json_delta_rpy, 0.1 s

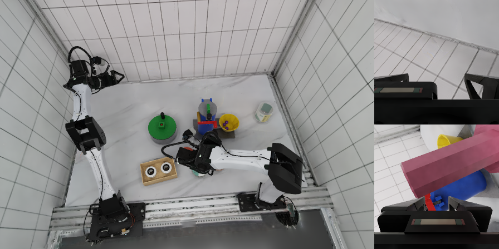R 261 -108 172, 87 -36 -35, -18 43 -89, 40. L 625 340 176, 63 -57 -52, 29 80 -53, 95. Camera -121 13 933, 50 -2 -86, -7 -100 -2

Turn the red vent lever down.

{"right": {"position": {"x": 0.3, "y": 0.2, "z": -0.2}, "rotation": {"roll": -0.1, "pitch": 0.1, "yaw": 0.2}}}
